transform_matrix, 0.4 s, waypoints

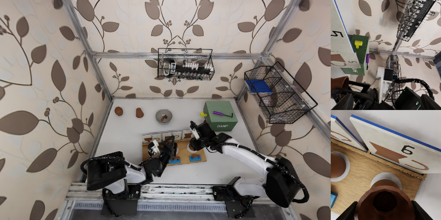R 263 -121 112, 43 25 -87, 49 -87 -1, 63. L 220 19 201, 87 -49 8, 2 19 98, 81. Camera -124 55 898, 63 1 -77, 1 -100 -1
right matrix: 0.762 0.488 0.426 0.263 0.419 -0.873 0.251 -0.121 0.494 -0.012 -0.869 0.112; gripper: 0.063
left matrix: 0.492 0.021 0.870 0.220 0.853 0.190 -0.487 0.019 -0.176 0.981 0.076 0.201; gripper: 0.081

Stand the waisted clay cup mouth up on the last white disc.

right matrix: 0.758 0.489 0.432 0.267 0.422 -0.872 0.247 -0.119 0.498 -0.005 -0.867 0.090; gripper: 0.056
left gripper: 0.082
